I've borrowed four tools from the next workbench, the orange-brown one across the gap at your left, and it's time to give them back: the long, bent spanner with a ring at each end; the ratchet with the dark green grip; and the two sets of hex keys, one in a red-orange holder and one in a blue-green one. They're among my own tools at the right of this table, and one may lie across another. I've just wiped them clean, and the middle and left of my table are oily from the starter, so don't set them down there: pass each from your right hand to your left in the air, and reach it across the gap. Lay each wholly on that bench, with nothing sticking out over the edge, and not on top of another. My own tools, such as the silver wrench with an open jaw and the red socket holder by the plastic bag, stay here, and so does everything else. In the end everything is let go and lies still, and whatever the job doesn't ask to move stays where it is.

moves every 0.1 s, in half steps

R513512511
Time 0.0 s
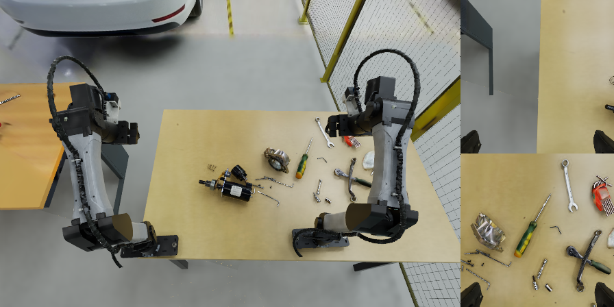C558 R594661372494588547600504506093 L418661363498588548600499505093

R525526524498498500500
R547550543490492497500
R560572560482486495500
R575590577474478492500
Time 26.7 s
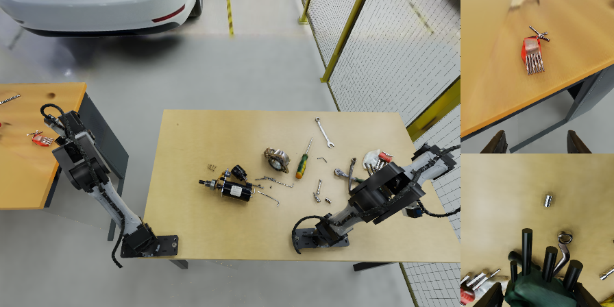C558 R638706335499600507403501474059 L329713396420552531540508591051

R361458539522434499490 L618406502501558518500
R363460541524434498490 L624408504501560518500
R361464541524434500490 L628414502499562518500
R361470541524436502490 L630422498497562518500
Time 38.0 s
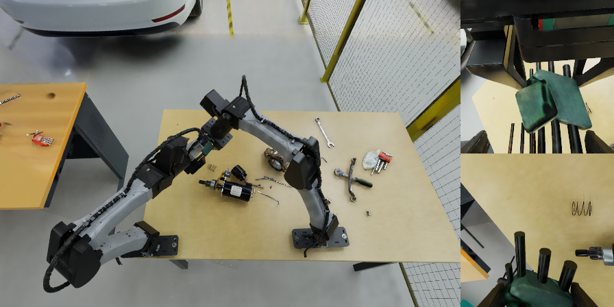C558 R483693377456589512571542444054 L473687370531555577568543442079

R500494500 L494516494494498504500
R500494500 L496516494494498502500
R500494500 L496512496
R500494500 L498510496
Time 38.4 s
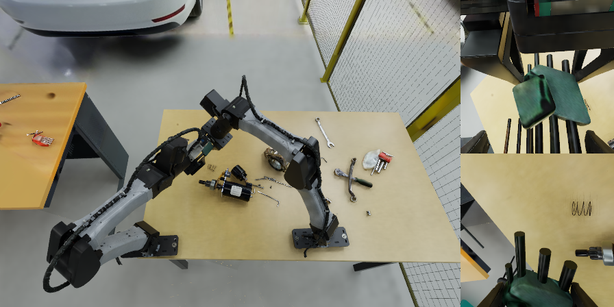C558 R483693377456589512571542444054 L472688369530557577569543441079

R500494500 L498508498
R500494500 L498506498
R500494500 L500506498
R500494498 L500506498
R500494500 L500506500
R500494500 L498506500
R500494500 L498504500
R500496500
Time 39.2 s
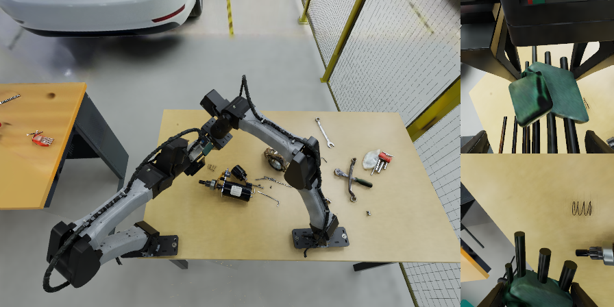C558 R483692377456589512571543444054 L472689369530557576569542441079

hold
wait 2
L500508496496498496500
L499514490495496492500
L499512492495496492500
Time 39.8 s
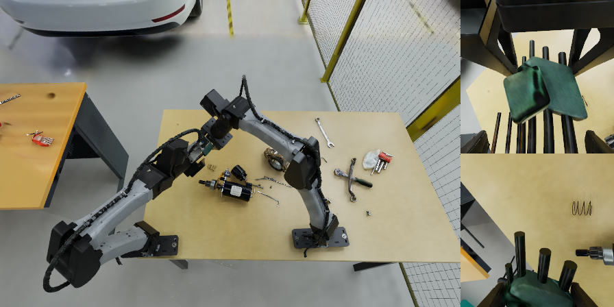C558 R483692377456589512571543444054 L472691368529559575570541441079

L498502494496498494500
L502490498
L502488498
L502488498
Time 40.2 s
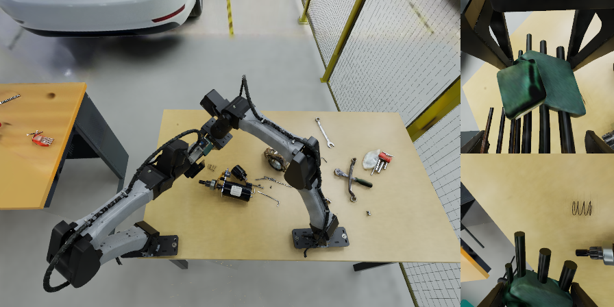C558 R483692377456589512571543444054 L472692368529560575570539441079

L502488498
L502488500
L500488500
L500490502
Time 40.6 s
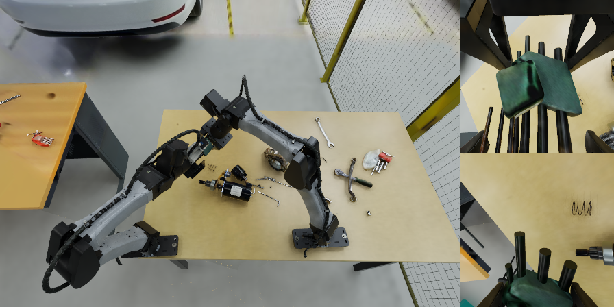C558 R483692377456589512571543444054 L472692367530560574571538440079

L500492502
L500492504
L500492504
L500492504
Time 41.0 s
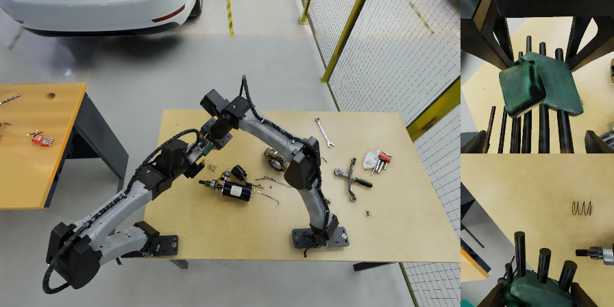C558 R483692377456589512571543444054 L472691367530559575571538441079

L502494502
hold
hold
hold
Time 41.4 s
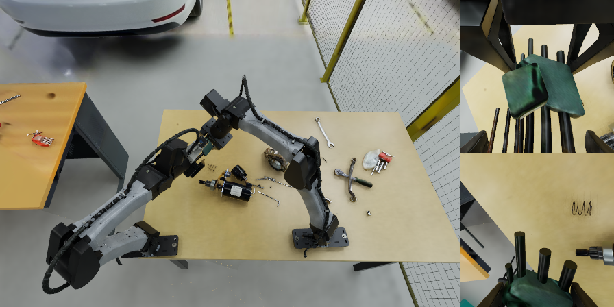C558 R483692377456589512571543444054 L472691367531559575571538441079

L502500500502500500460
L502498500502500500460
L502498500500500500460
L500498502502500500460
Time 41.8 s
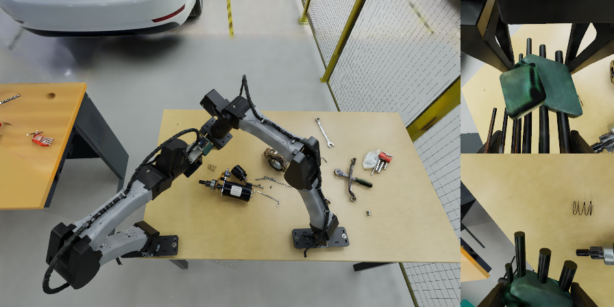C558 R483692377456589512571543444054 L472691367531559575571538440055

L500498502502498500460
L500498502502500500460
hold
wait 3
R502500500500498500524
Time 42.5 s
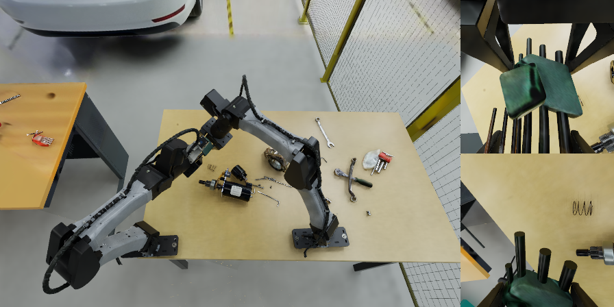C558 R483692377456589512571543444055 L472691367531559575571538440055

R502500500500500500524
R502500500500500498521
R502514500 L504494504
R512520501494500494500 L490500495
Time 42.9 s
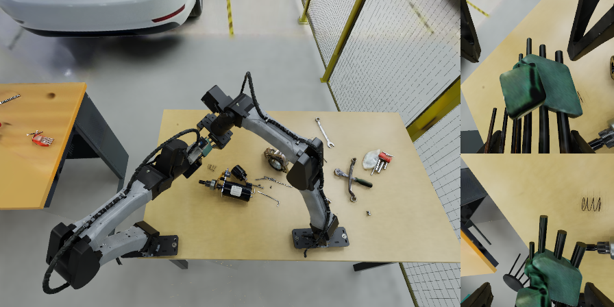C558 R482686377452586515569548445076 L471692367530561574570538440055

R524514502495500492500 L477508484
R543492511498500496500 L451504459
R561472520502500500500 L430488441506500494490
R590470540 L395478447509492493490
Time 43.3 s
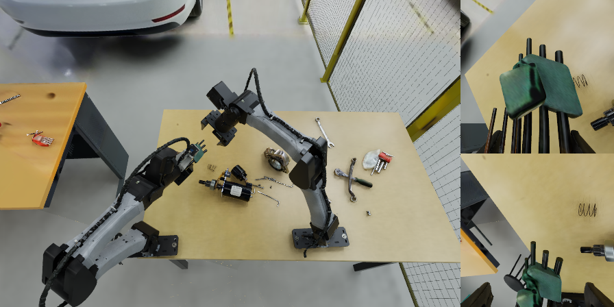C558 R487683380451585516568549446076 L461693361528559576572539443055

R609482551500498496500 L371484456505488492490
R630516536491494483500 L355504483503474492490
R639546513480490471500 L358518499501470492490
R645558483478486469500 L377520514503470486490
